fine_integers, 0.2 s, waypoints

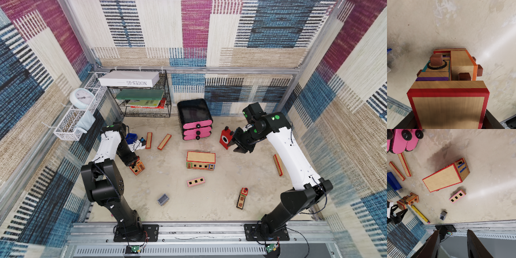R 298 -137 277, 13 43 -89, -51 -74 -43, 34. L 317 379 113, -3 -1 -100, -72 -69 3, 63. Camera -105 47 911, 63 -1 -78, -1 -100 1
29790,-13738,27731,-25639,7531,-1,3448,31714,37914,11263,28695,-12255,-402,6328

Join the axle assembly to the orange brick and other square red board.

29787,-13711,27711,-25639,7532,1,3486,31983,38007,10615,28796,-12487,-48,2268
